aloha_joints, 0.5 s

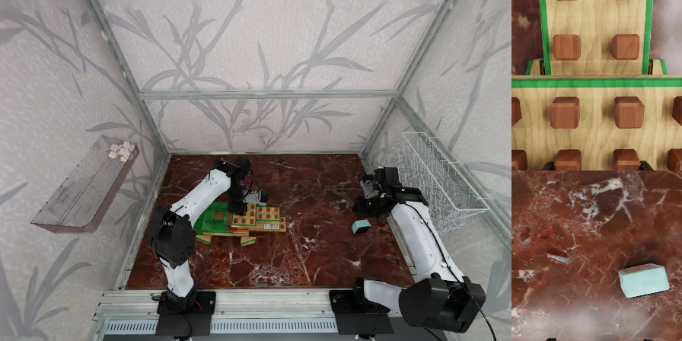R joints -7 71 67 -65 0 -2, 268 -337 189, 35 -3 -93, -9 -100 0, 50. L joints -28 104 93 -74 10 64, 299 109 150, -1 -19 -98, -100 5 0, 45. Camera -116 56 886, 64 0 -77, -1 -100 -1
[-0.494, 1.817, 1.620, -1.291, 0.178, 1.112, 0.48, -0.121, 1.238, 1.170, -1.137, -0.008, -0.029, 0.54]

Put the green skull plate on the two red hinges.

[-0.493, 1.802, 1.564, -1.243, 0.182, 1.112, 0.00, -0.121, 1.238, 1.170, -1.137, -0.008, -0.029, 0.53]
